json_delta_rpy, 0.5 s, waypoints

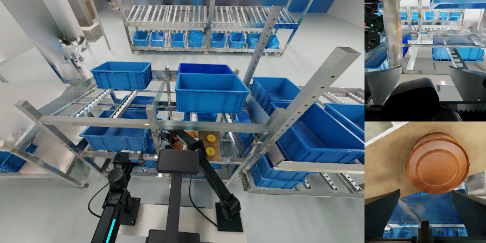R 459 76 -15, 10 17 -98, -91 42 -2, 83. L 245 255 259, 100 -3 -9, 3 100 -1, 84. Camera -113 -30 951, 65 3 -76, 5 -100 0

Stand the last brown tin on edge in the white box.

{"right": {"position": {"x": -18.6, "y": -4.2, "z": 3.1}, "rotation": {"roll": -3.2, "pitch": 2.6, "yaw": 0.9}, "grip": 1.00}, "left": {"position": {"x": 0.0, "y": 0.0, "z": 0.1}}}
